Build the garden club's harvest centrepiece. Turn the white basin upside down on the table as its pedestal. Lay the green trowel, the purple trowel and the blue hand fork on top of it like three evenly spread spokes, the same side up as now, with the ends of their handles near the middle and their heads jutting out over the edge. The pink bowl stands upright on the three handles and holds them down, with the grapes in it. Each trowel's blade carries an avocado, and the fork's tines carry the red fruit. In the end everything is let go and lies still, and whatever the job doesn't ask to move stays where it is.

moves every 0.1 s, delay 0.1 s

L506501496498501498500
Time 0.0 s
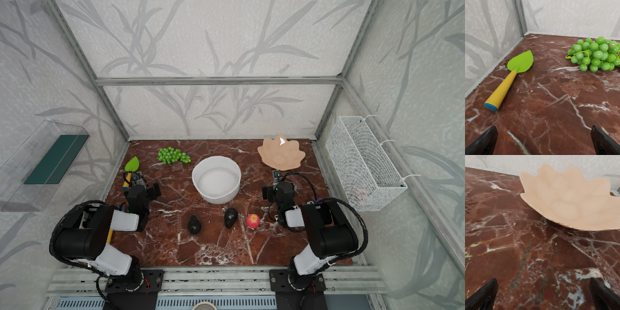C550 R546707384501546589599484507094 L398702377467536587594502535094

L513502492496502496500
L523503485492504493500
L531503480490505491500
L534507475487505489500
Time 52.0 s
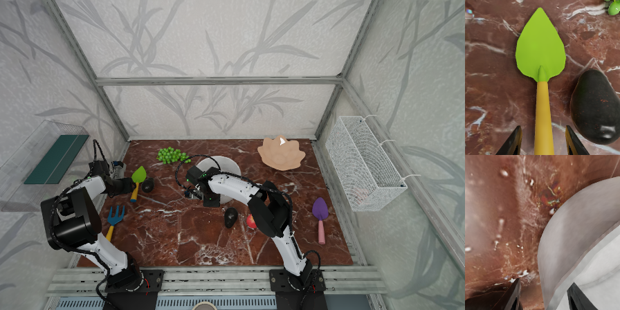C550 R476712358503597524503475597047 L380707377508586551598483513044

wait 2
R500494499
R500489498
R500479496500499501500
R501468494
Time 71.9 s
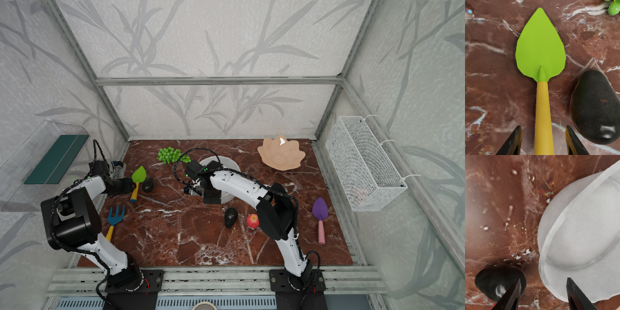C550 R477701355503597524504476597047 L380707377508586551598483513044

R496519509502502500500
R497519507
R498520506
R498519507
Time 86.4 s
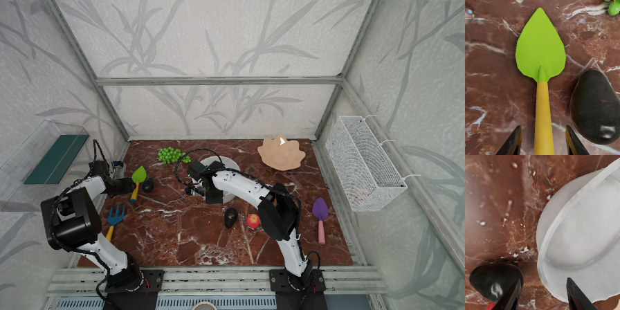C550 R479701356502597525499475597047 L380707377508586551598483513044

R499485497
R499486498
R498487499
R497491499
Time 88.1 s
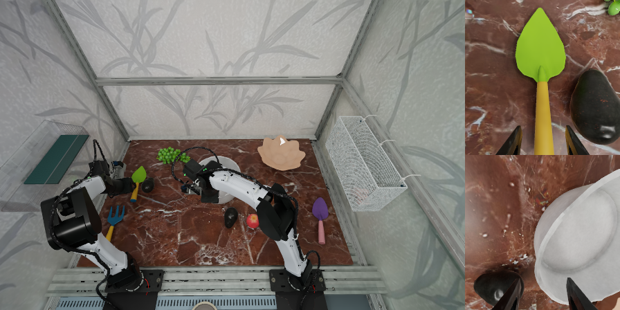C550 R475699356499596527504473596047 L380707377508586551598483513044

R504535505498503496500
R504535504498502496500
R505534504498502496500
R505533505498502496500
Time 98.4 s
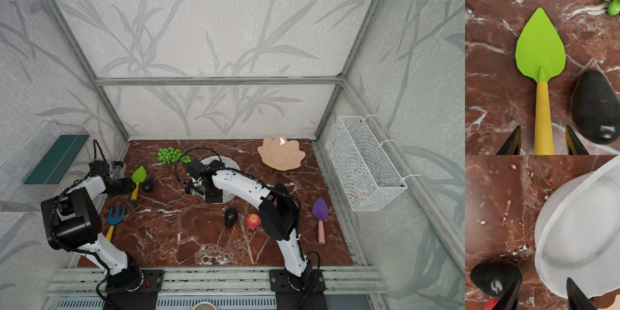C550 R479699356502597525499475597047 L380707377508586551598483513044

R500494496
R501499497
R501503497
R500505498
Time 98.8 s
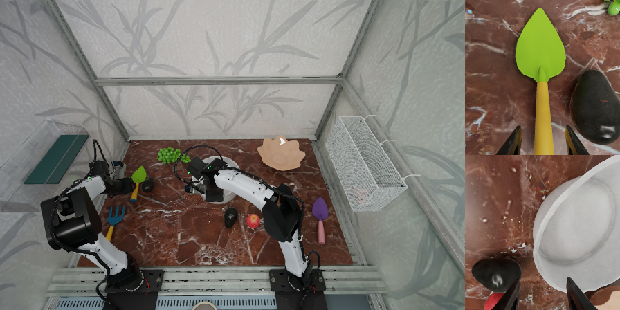C550 R479696356500596527499473596047 L380707377508586551598483513044

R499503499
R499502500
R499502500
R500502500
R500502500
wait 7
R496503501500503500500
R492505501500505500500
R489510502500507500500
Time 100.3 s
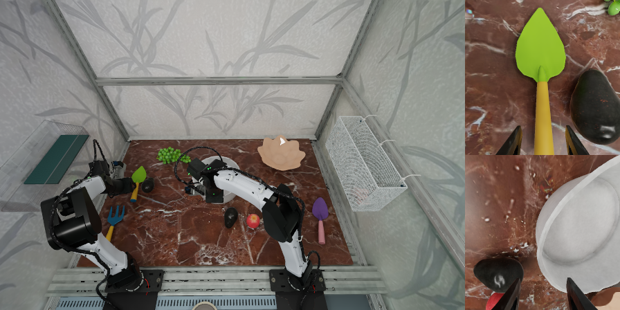C550 R479697355501597526499474597047 L380707377508586551598483513044

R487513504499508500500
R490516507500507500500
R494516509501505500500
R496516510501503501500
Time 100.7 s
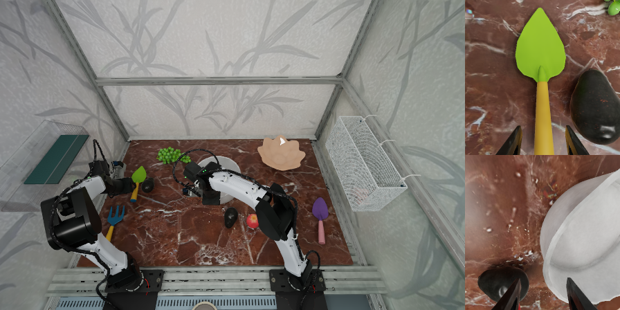C550 R477701354503597524503476597047 L380707377508586551598483513044

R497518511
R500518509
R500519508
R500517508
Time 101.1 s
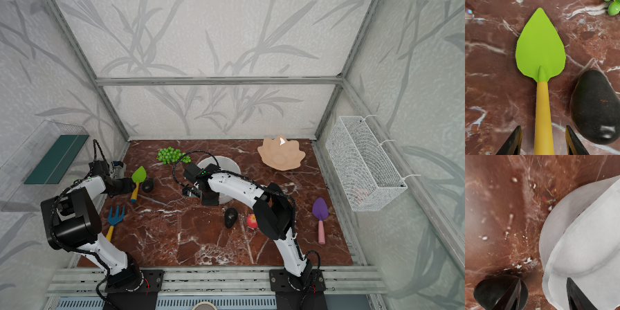C550 R475705355502597525504475597047 L380707377508586551598483513044

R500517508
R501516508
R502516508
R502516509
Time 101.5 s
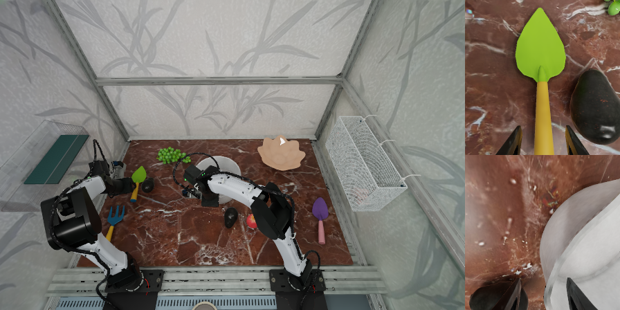C550 R475707356501597525504475597047 L380707377508586551598483513044

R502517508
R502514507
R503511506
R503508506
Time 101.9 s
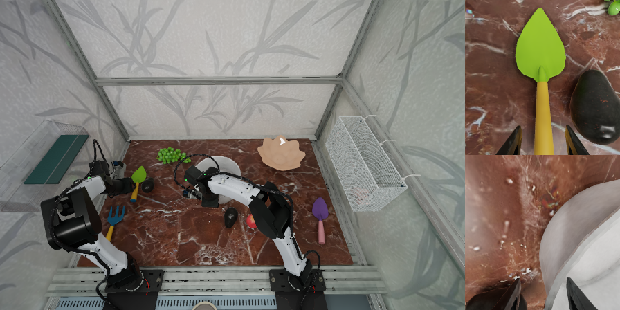C550 R475710356501597525505475597047 L380707377508586551598483513044

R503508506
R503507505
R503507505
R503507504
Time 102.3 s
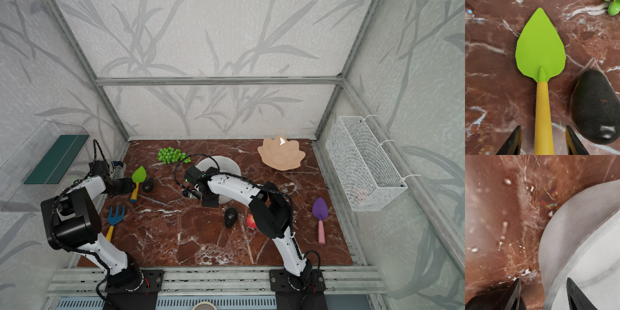C550 R475710357501597525505475597047 L380707377508586551598483513044

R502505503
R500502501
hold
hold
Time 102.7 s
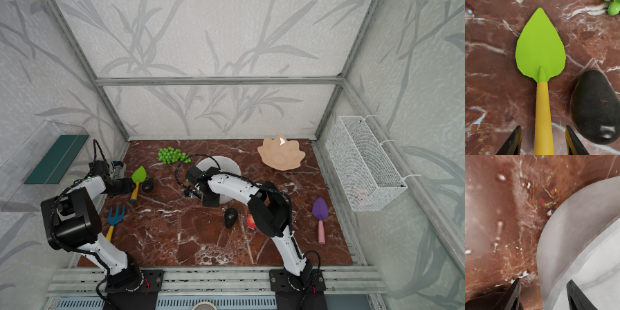C550 R475712358502597525505475597047 L380707377508586551598483513044

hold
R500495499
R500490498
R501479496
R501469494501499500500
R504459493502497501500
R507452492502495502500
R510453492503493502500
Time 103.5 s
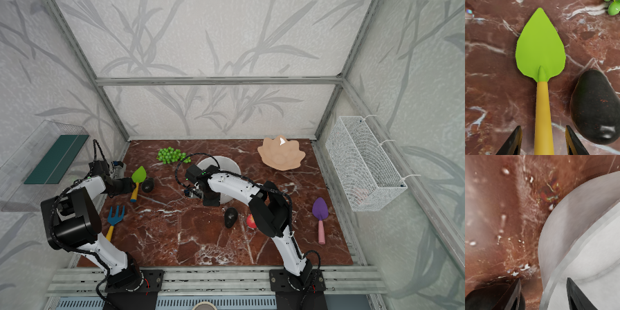C550 R477709357504597523504477597047 L380707377508586551598483513044

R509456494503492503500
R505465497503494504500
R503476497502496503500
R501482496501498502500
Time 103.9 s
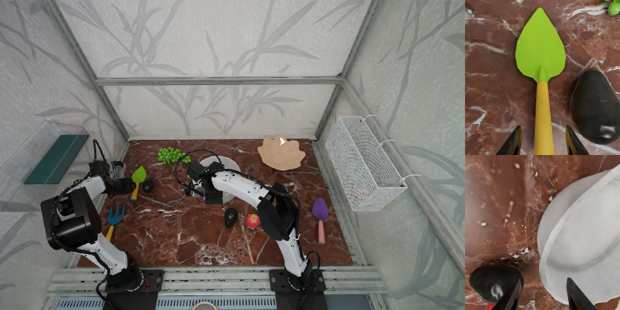C550 R479702355502597525498475597047 L380707377508586551598483513044

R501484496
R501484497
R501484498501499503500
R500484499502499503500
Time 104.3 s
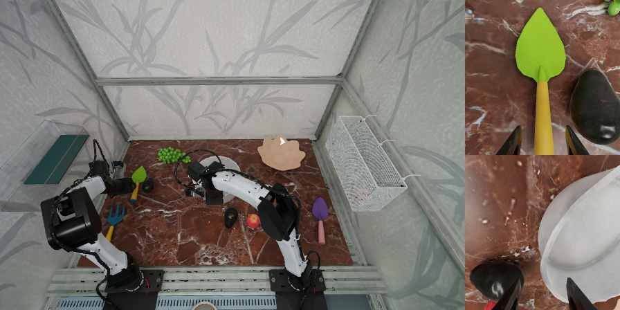C550 R480701355503597524497476597047 L380707377508586551598483513044

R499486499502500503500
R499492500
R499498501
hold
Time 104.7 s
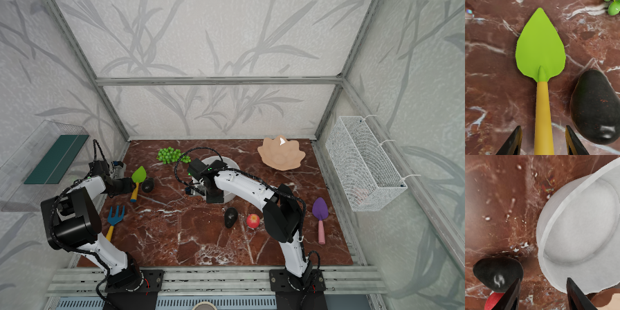C550 R480697354500597526497474597047 L380707377508586551598483513044

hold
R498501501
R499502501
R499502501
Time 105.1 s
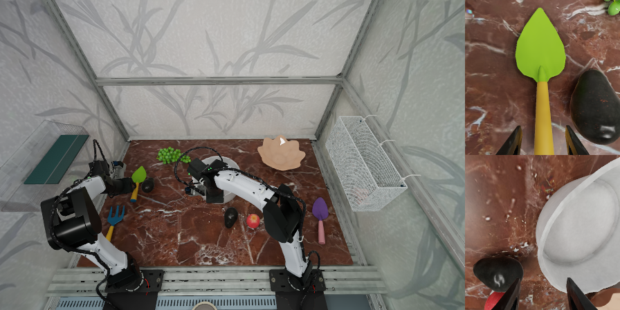C550 R480697355500597526497474596047 L380707377508586551598483513044

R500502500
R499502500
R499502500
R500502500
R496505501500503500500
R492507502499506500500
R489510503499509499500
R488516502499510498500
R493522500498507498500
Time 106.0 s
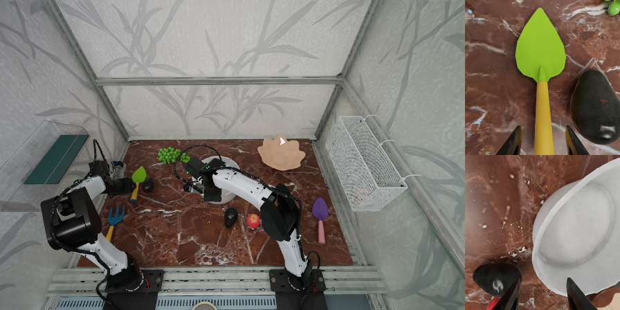C550 R477697356499596526503474596047 L380707377508586551598483513044

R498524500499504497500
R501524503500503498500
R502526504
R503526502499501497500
